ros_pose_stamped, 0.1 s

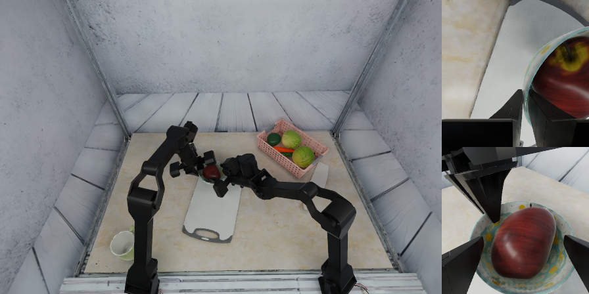R 397 73 127, 51 76 -40, 83 -56 -2, 78. L 399 149 113, -2 -28 -96, 17 -95 27, 3. Camera -132 57 888, 66 0 -75, -1 -100 -1
right_pose: {position: {x: 0.3972, y: 0.0732, z: 0.1269}, orientation: {x: -0.743, y: -0.386, z: -0.479, w: 0.263}}
right_gripper: {position: 0.0776}
left_pose: {position: {x: 0.3993, y: 0.1495, z: 0.1133}, orientation: {x: 0.987, y: 0.081, z: -0.023, w: 0.138}}
left_gripper: {position: 0.0034}

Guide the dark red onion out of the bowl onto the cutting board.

right_pose: {position: {x: 0.4064, y: 0.0867, z: 0.1209}, orientation: {x: -0.744, y: -0.381, z: -0.480, w: 0.267}}
right_gripper: {position: 0.0782}
left_gripper: {position: 0.0000}
